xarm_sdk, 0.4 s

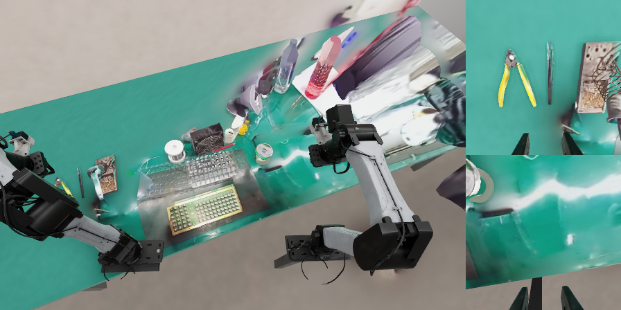R 251 -301 177, 24 3 -97, 15 -99 0, 30. L 226 568 165, 23 -1 -97, 35 -93 9, 30. Camera -110 -3 895, 47 -3 -88, -3 -100 2
right.set_servo_cartesian([250.9, -301.3, 177.1, 179.7, -14.1, 8.7])
right.set_gripper_position(272)
left.set_servo_cartesian([226.4, 567.5, 164.8, 174.8, -12.4, 21.7])
left.set_gripper_position(267)

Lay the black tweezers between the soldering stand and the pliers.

right.set_servo_cartesian([251.0, -301.3, 177.3, 179.7, -14.0, 8.6])
right.set_gripper_position(277)
left.set_servo_cartesian([231.1, 568.7, 165.4, 174.4, -14.0, 21.3])
left.set_gripper_position(273)
